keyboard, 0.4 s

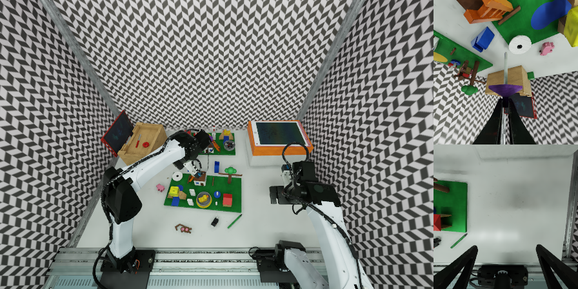R 267 640 255, 0 94 35, 100 0 0, 90. L -185 622 423, -46 80 39, -63 2 -78, 8. Camera 795, -1 77 64, 100 1 0

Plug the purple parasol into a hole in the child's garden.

L> d40 r22 w14 i2 e7 l2 x8
